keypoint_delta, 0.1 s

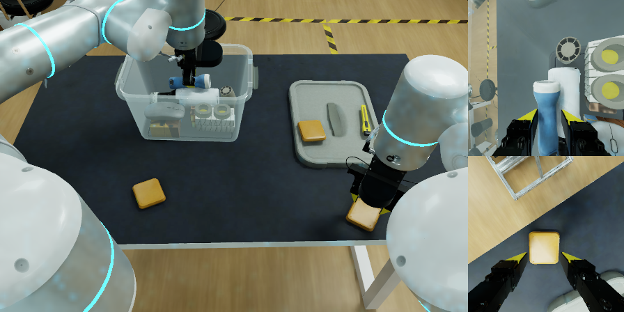R 317 747 493, 0 100 0, -85 0 53, 54. L -115 700 875, 1 95 31, -3 31 -95, 37. Camera 795, 1 76 65, 100 -1 0

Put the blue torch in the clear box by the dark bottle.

R500500500496500503504500498 L500496499500498504500501496
